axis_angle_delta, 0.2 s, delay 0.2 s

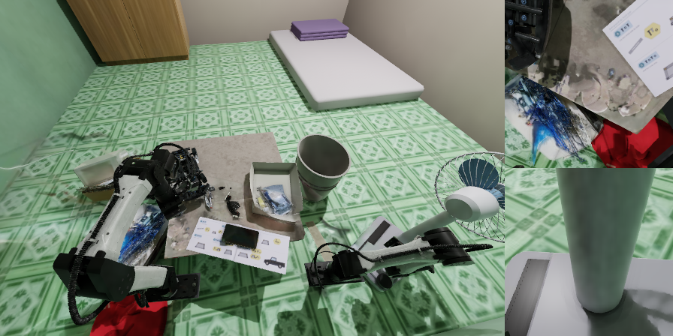R 95 -720 -90, 55 -71 -44, -79 -61 -1, 94. L 236 274 214, 11 3 -99, -84 -52 -11, 93. Camera -117 8 849, 62 -4 -79, -8 -100 -1

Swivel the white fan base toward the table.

right position: 0.2 -0.4 0.8; rotation: -0.72 -0.66 0.22 3.1
left position: 1.2 -0.3 2.0; rotation: -0.43 -0.87 -0.24 6.1; gripper: 9.4
